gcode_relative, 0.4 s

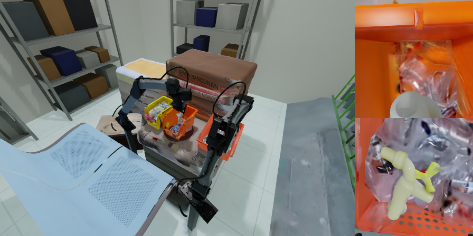R 345 -305 189, -2 17 -98, 89 46 6, 81. L 297 47 167, 34 5 -94, 16 -99 1, 40. Camera -290 -566 841, 50 56 -66, 74 -67 0

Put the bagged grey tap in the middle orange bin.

T1 G91 G1 X0.0 Y0.0 Z0.0 A0.0 B0.0 C0.0 S81.9
T2 G91 G1 X-0.2 Y0.4 Z-22.8 A1.1 B0.9 C0.0 S0.0
